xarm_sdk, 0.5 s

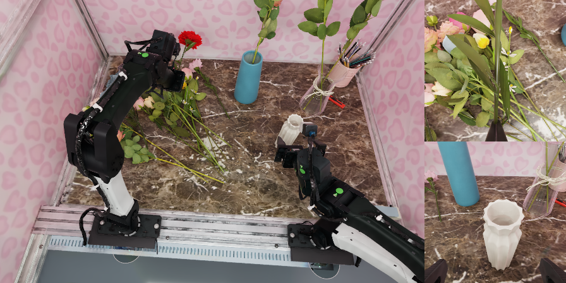R 254 -202 173, 92 6 -38, 6 -100 -1, 92. L 430 191 194, 47 -11 -88, -21 -98 1, 0. Camera -122 28 871, 46 3 -89, 6 -100 0
right.set_servo_cartesian([254.1, -201.8, 173.1, -178.3, -67.9, 2.0])
right.set_gripper_position(850)
left.set_servo_cartesian([430.0, 190.7, 194.2, 179.0, -28.6, -11.4])
left.set_gripper_position(0)

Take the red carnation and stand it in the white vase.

right.set_servo_cartesian([250.4, -155.0, 251.5, -167.5, -71.4, 6.3])
right.set_gripper_position(849)
left.set_servo_cartesian([417.7, 138.3, 230.5, 171.0, -47.4, -16.0])
